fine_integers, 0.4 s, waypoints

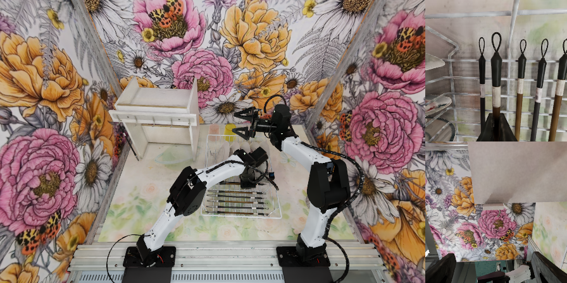R 445 -42 328, 15 99 -1, -2 0 -100, 87. L 288 -119 77, 9 -25 -96, -99 4 -10, 6. Camera -128 59 873, 65 0 -76, 0 -100 0
44523,-4238,32772,-15731,1302,-1006,8699,28828,-11930,7678,20680,-21851,3775,638

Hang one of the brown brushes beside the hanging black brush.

44510,-4252,32786,-15731,1312,-1018,8588,29356,-11623,16030,20847,-20769,7030,0
